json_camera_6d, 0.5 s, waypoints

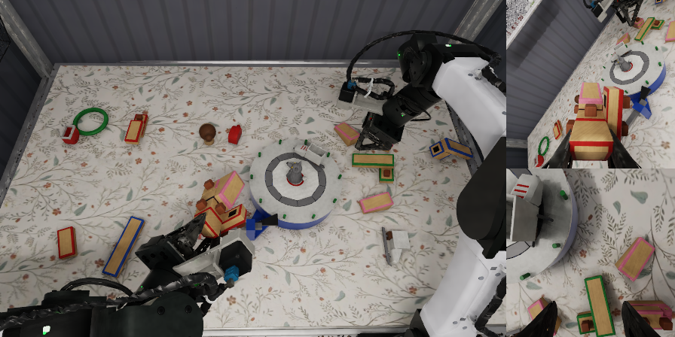R 244 -72 733, -34 38 86, 41 -77 50, 61. L -66 85 479, 36 -58 73, 55 77 34, 31. Camera 709, 2 -49 -87
{"right": {"position": [0.244, -0.072, 0.733], "rotation": [-0.847, -0.521, -0.106, 0.409, -0.765, 0.497], "gripper": 0.061}, "left": {"position": [-0.066, 0.085, 0.479], "rotation": [0.755, -0.278, -0.594, 0.546, 0.768, 0.335], "gripper": 0.031}}

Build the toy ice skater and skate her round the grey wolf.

{"right": {"position": [0.285, -0.050, 0.750], "rotation": [-0.951, -0.301, -0.063, 0.234, -0.841, 0.488], "gripper": 0.060}, "left": {"position": [-0.060, 0.082, 0.473], "rotation": [0.726, -0.288, -0.625, 0.569, 0.761, 0.311], "gripper": 0.000}}
